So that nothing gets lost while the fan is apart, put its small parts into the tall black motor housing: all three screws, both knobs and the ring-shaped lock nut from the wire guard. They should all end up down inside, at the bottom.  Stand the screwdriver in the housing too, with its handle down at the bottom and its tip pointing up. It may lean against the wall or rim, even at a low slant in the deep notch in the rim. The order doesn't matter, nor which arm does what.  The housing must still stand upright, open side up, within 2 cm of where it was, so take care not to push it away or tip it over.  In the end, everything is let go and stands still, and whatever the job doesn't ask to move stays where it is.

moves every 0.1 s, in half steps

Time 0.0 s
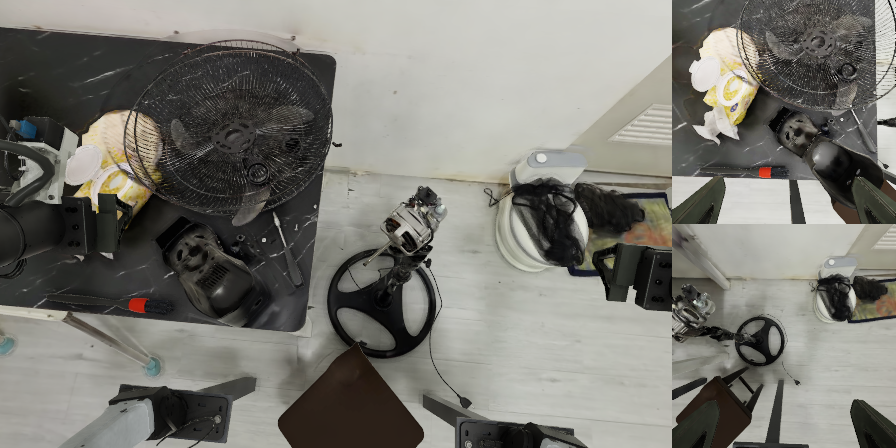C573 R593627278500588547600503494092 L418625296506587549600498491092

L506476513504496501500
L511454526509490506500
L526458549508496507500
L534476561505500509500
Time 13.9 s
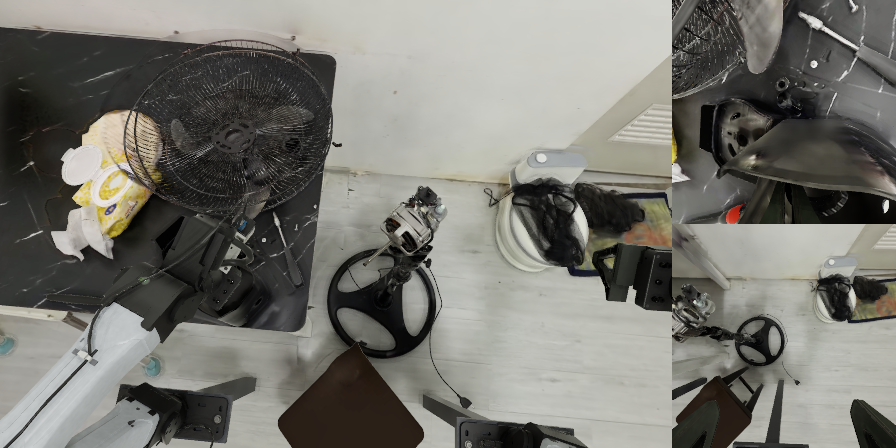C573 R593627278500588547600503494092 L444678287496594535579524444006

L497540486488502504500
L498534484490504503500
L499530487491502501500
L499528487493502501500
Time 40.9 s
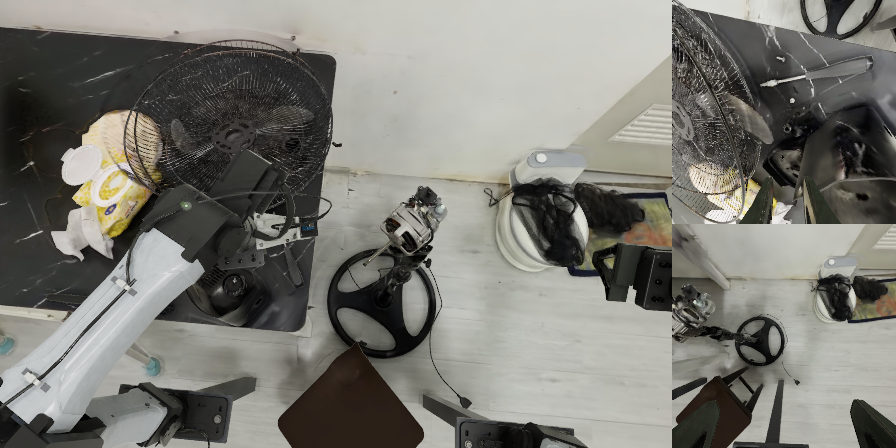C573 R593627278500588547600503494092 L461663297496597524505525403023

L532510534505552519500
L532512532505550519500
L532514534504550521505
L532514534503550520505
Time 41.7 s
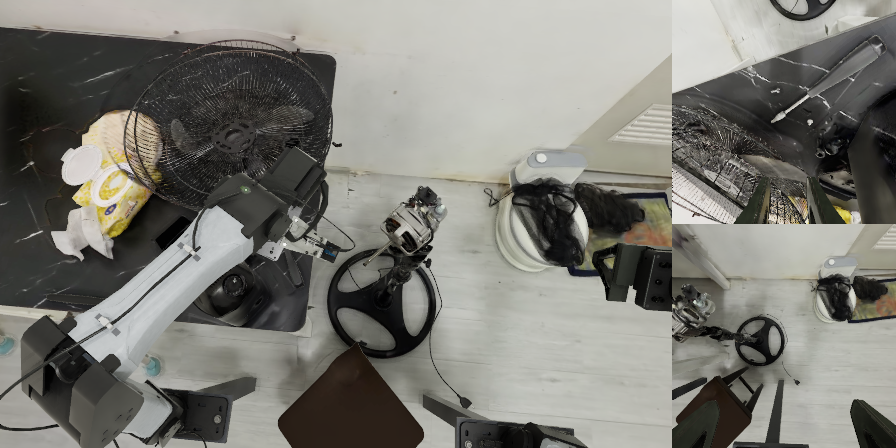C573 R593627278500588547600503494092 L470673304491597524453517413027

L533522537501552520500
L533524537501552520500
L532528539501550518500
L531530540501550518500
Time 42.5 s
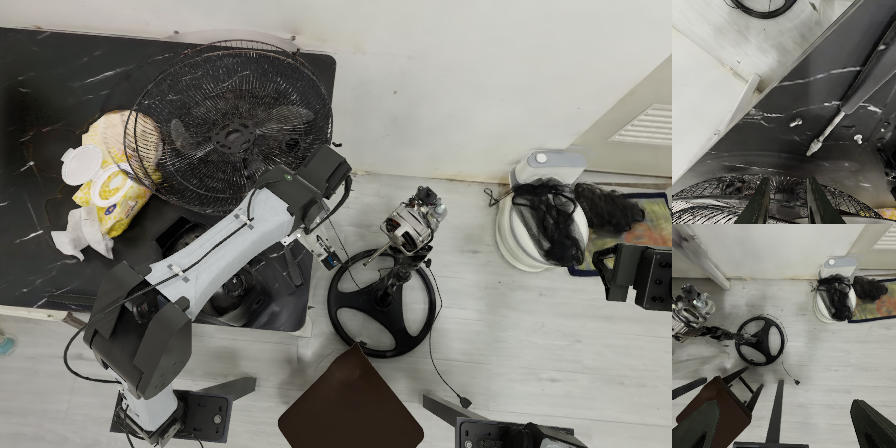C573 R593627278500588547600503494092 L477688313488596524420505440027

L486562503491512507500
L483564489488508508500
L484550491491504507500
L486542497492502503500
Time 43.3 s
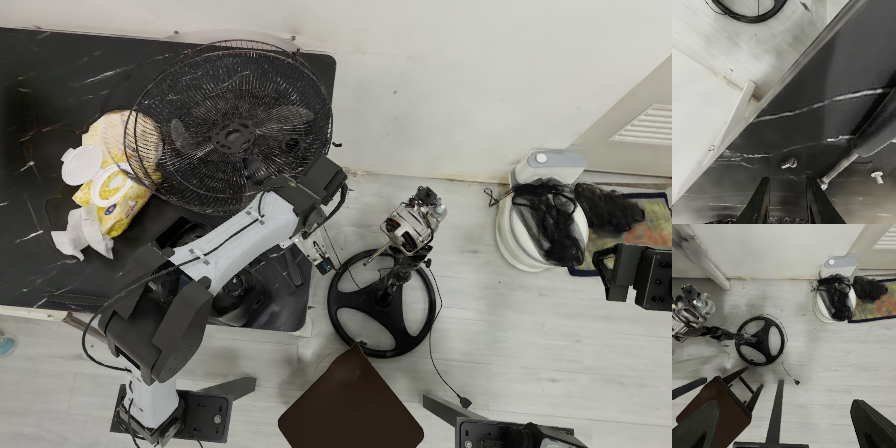C573 R593627278500588547600503494092 L475699313486597521417500445027

L492524499
L497518497497502501500
L502512494
L507510492497504501500
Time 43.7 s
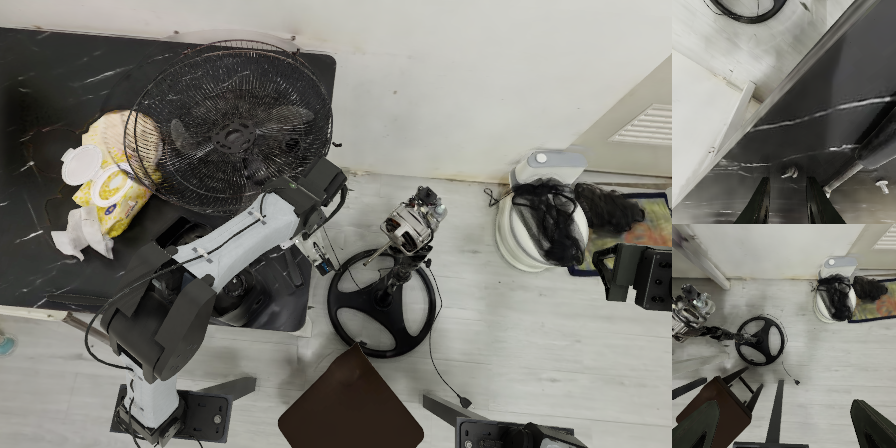C573 R593627278500588547600503494092 L475701313486597521416500445027

L507508492
L505508493
L505508493
L502508494
L502508494
L502508494
L502508494
L502508494
L502508494
L501508496
L500506496
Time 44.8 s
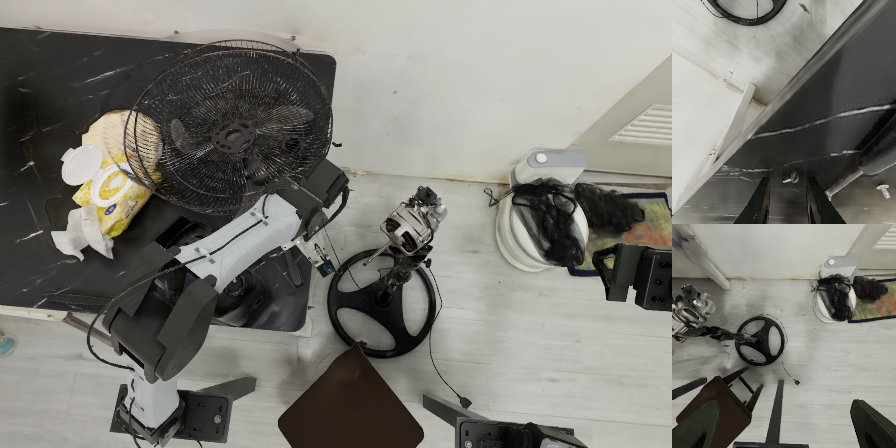C573 R593627278500588547600503494092 L476701313486597521416499446027

L499504497
hold
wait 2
L500500500500500500495
L500500500500500500495
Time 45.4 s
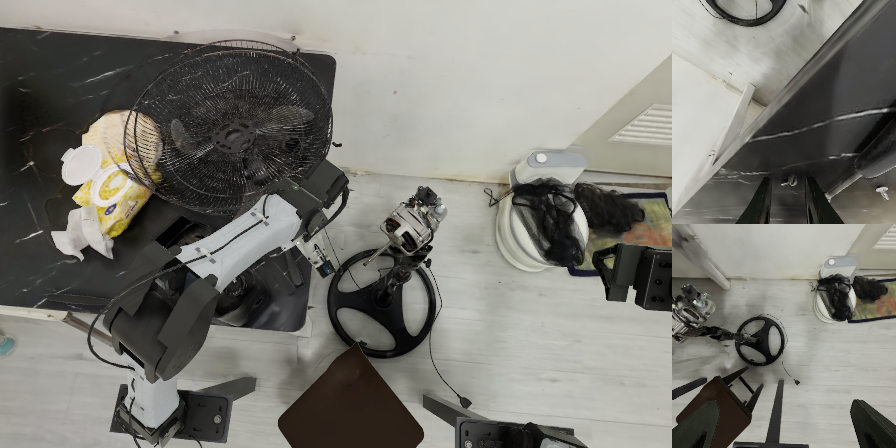C573 R593627278500588547600503494092 L476702313485597520416499446024

L500500500500500500495
L500500500500500500495
L500500500500500500495
L500500500500500500495
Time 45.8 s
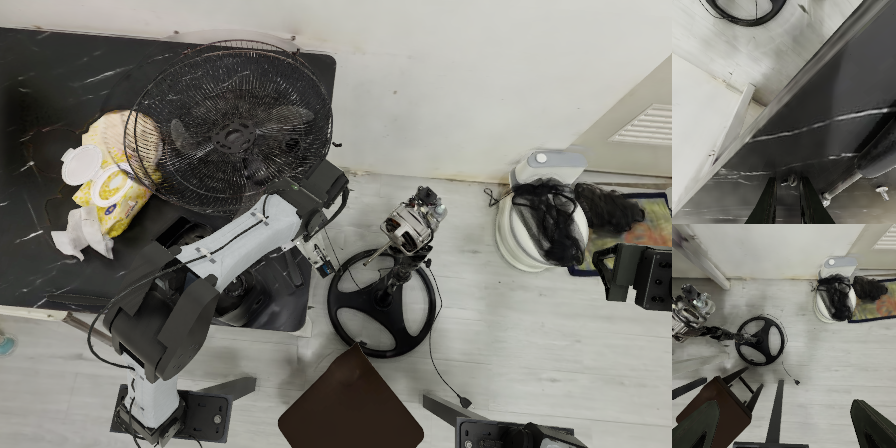C573 R593627278500588547600503494092 L476702313485597520416499446017

L500500500500500500495
L500500500500500500495
L500500500500500500495
L500500500500500500495
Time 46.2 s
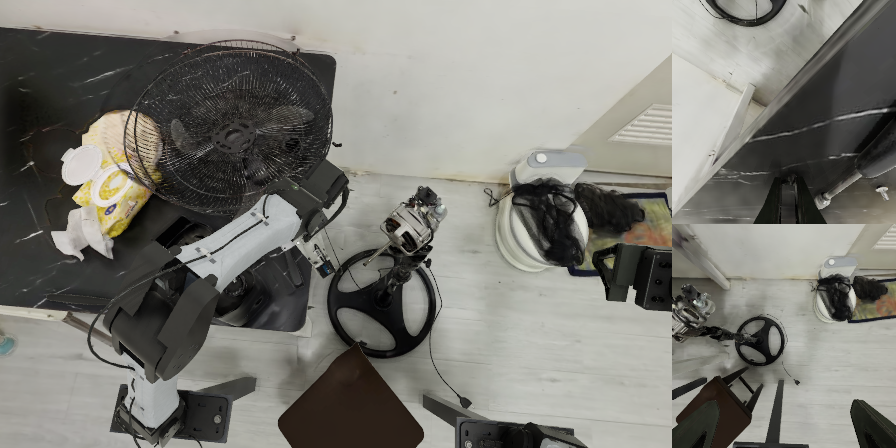C573 R593627278500588547600503494092 L476702313485597520416499446011

L500500500500500500495
L500500500500500500495
L500502500500500500495
L500502500500500500495
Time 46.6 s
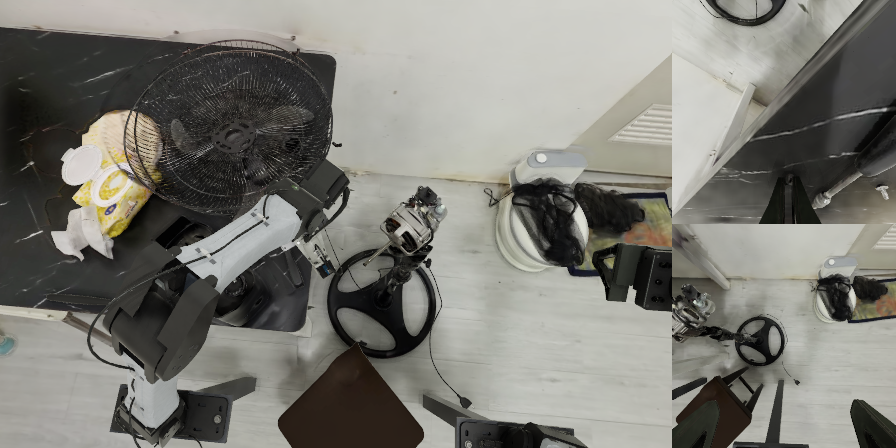C573 R593627278500588547600503494092 L476701313485597521416499446006

L500502500500498500495
L498502499500498500495
L498502499500498500508
hold
hold
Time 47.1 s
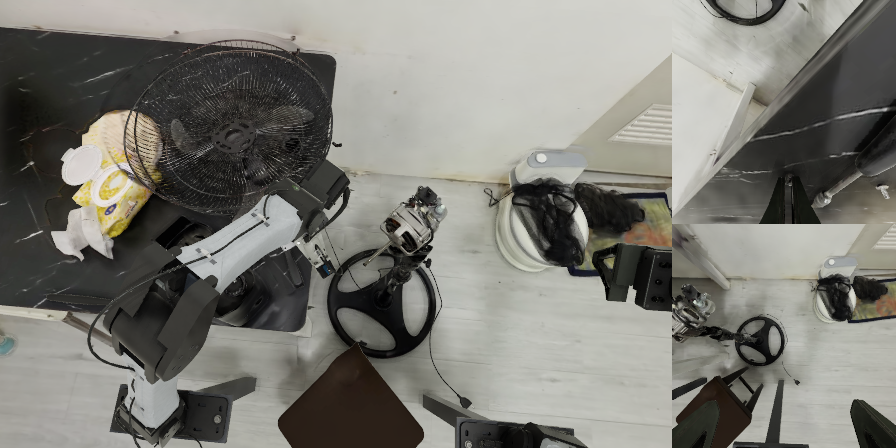C573 R593627278500588547600503494092 L476701313485597521416499446006

hold
L508458507505496493500
L516412513511494489500
L519384507515486484500
L524358510522480478500
L510376491520470478500
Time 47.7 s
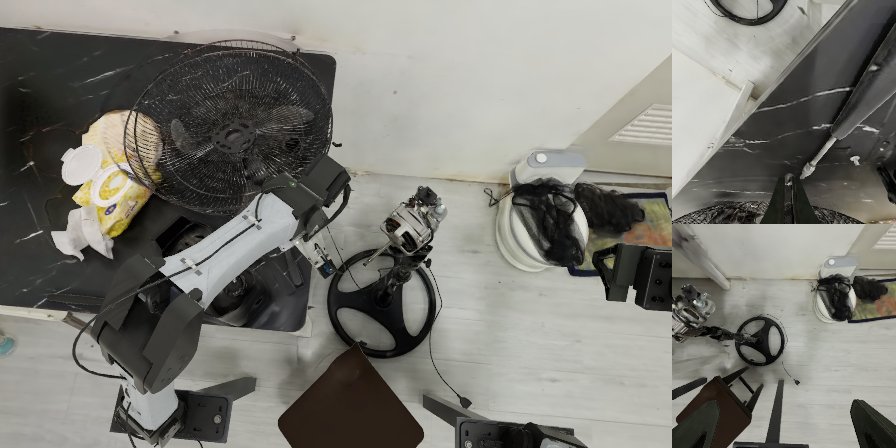C573 R593627278500588547600503494092 L476692310486597521419501442006

L493412469512464481500
L478432463510456480500
L470440462508450480500
L471434471509446478500
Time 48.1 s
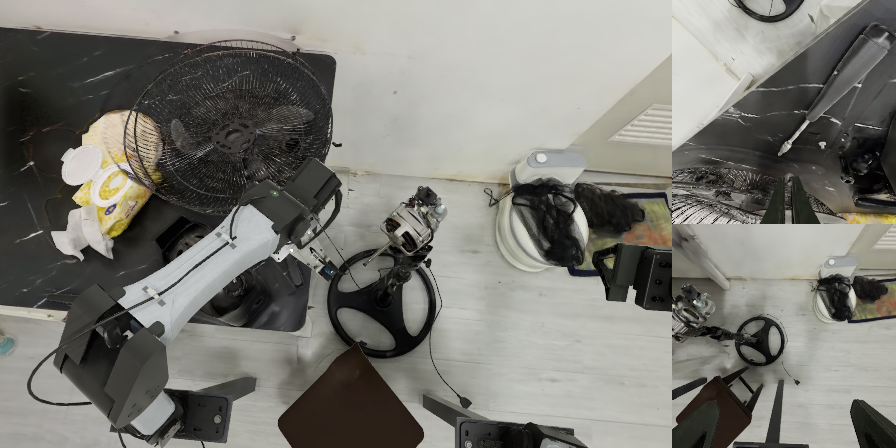C573 R593627278500588547600503494092 L473684304489597522432508427006

L470430477510444474500
L469434481510444474500
L462438483510442476500
L462442483507442477500
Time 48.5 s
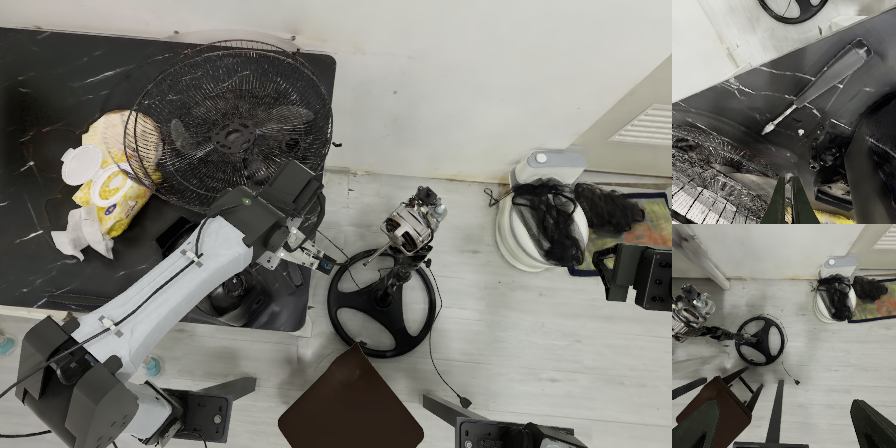C573 R593627278500588547600503494092 L468677300493597522454517413006

L464444483507442477500
L466444482508442475500
L467442480508444475500
L468442478508444475500
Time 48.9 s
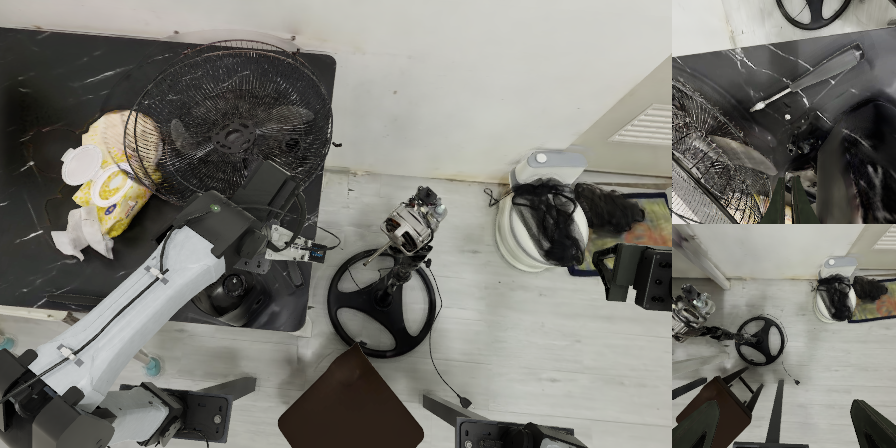C573 R593627278500588547600503494092 L463671297496597522480521404006

L470444479508444475500
L468448477505444476500
L468450477505444476500
L467454476505444476500
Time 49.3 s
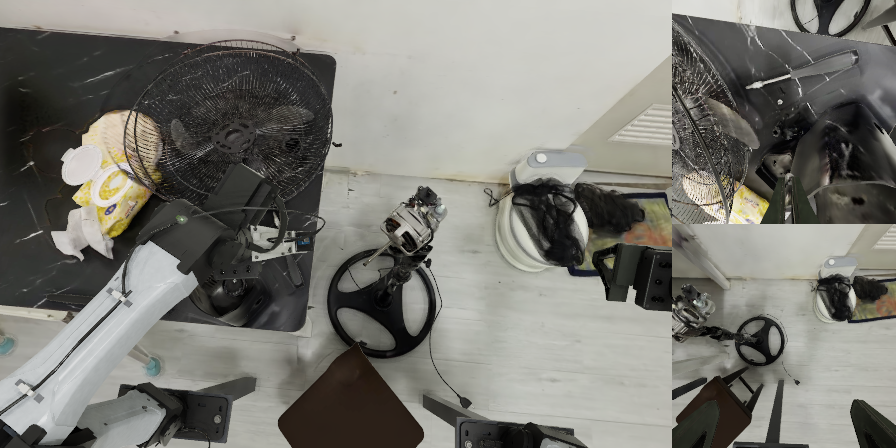C573 R593627278500588547600503494092 L459665293500597523507523403006

L467458474506444474500
L466464471504444474500
L467470470501444475500
L468476472504444474500
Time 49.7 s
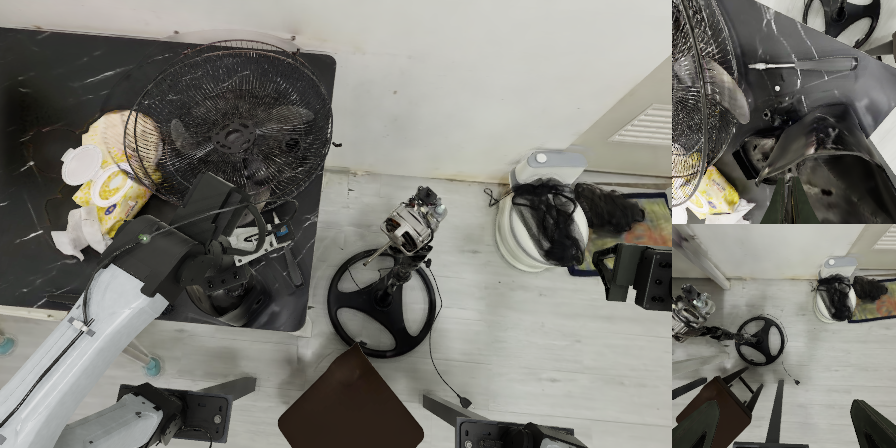C573 R593627278500588547600503494092 L454662288504597524535521409006

L473482476504446474500
L474492479504446474500
L477502482504446474500
L480516486501446475500
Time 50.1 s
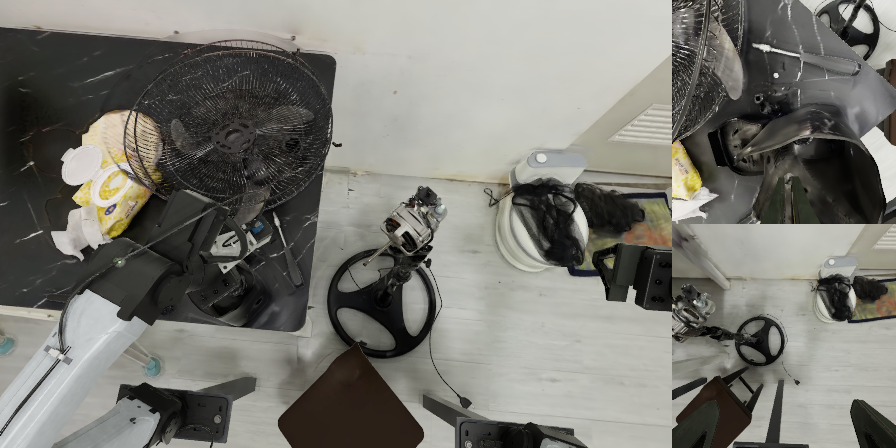C573 R593627278500588547600503494092 L450665284508596525559516420006

L483524493501446475500
L488540502497450480500
L491552505494456483500
L494560504494466487500
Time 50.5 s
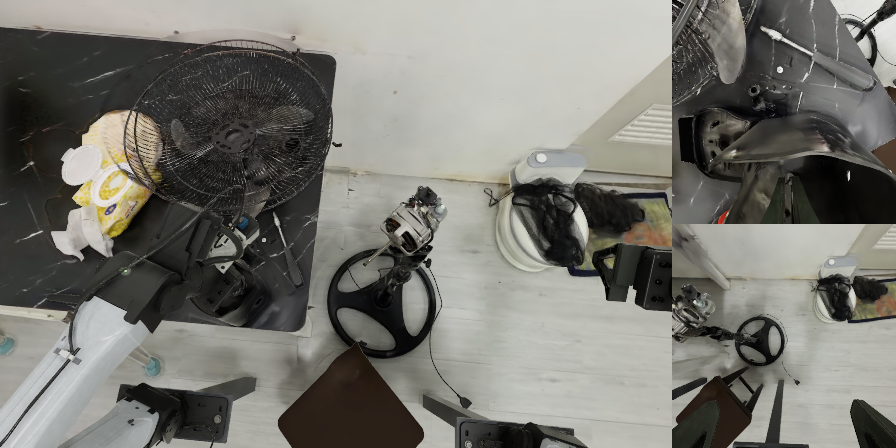C573 R593627278500588547600503494092 L449674284512596526576508435006

L495560502496474490500
L494546500499482493500
L496532499496490499500
L499524497493498501500
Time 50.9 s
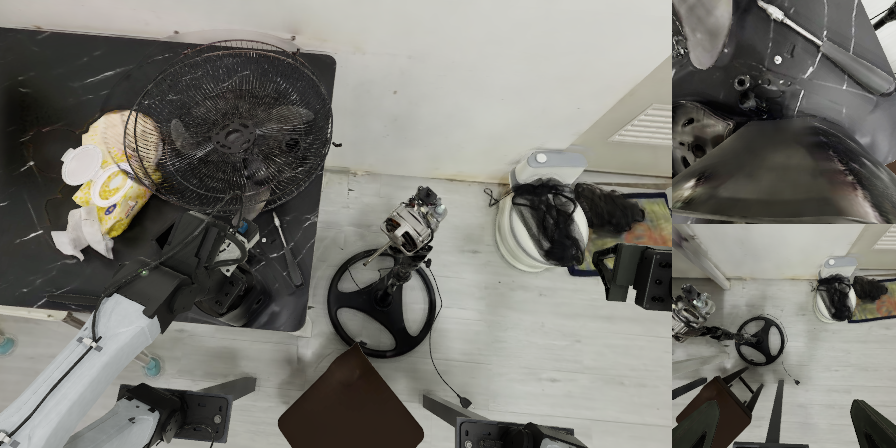C573 R593627278500588547600503494092 L449683283512597523580504441006

L503522497493502501500
L503516499497502501500
L500510500497502501500
L500508500497502503500
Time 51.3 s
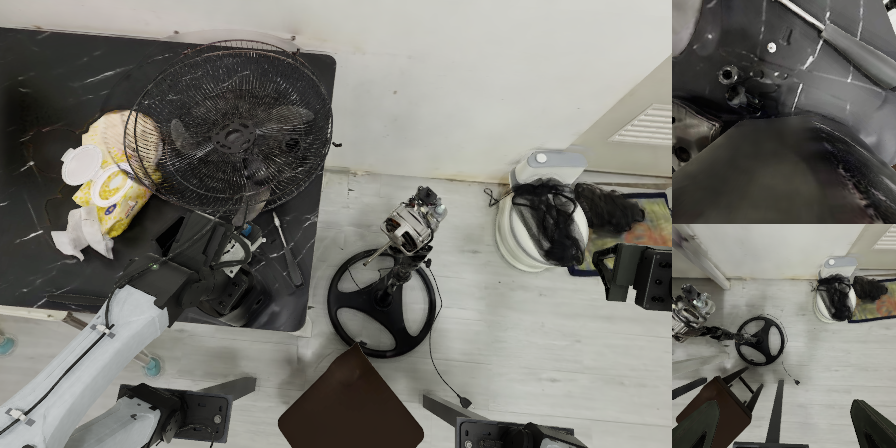C573 R593627278500588547600503494092 L448687282510598518580502440006

L499510502497502503500
L499508502497500503500
L501508503497500503500
L501504503
